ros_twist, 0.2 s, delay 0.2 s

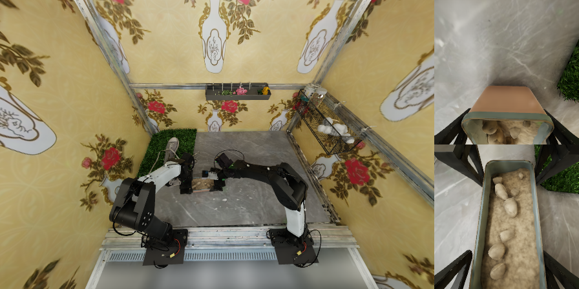R 267 95 47, -9 66 -75, 99 12 -1, 92. L 257 222 37, 0 -7 -100, 99 12 -1, 92. Camera -51 52 789, 64 0 -77, -1 -100 -1

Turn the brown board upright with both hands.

right_twist: {linear: {x: -0.002, y: 0.000, z: -0.005}, angular: {x: 0.00, y: 0.00, z: 0.00}}
right_gripper: {position: 0.092}
left_twist: {linear: {x: 0.000, y: 0.000, z: 0.000}, angular: {x: 0.00, y: 0.00, z: 0.00}}
left_gripper: {position: 0.092}
